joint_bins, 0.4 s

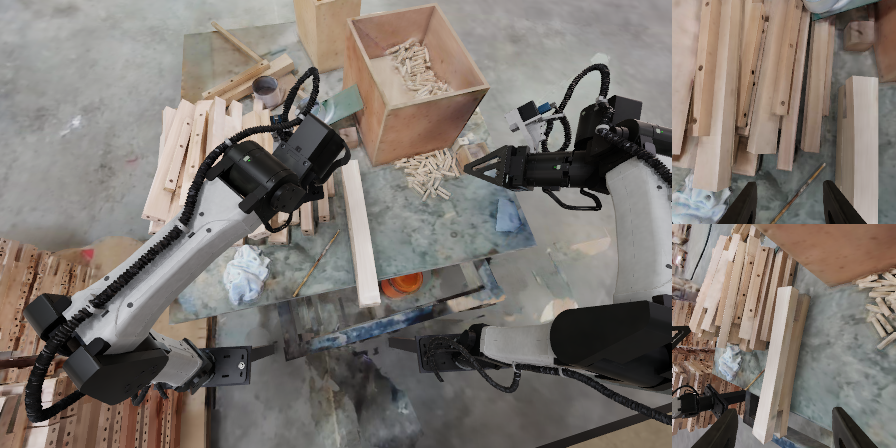R joints -20 91 91 -77 -51 -18, 335 -285 267, 39 68 -61, 22 -72 -66, 60. L joints -44 102 103 -69 -23 -48, 338 67 240, 54 3 -84, 13 -99 5, 43. Camera 57 12 735, 36 -4 -93, -5 -100 2

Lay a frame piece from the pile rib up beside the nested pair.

128 128 128 128 128 128 164 156 121 129 127 142 152 114
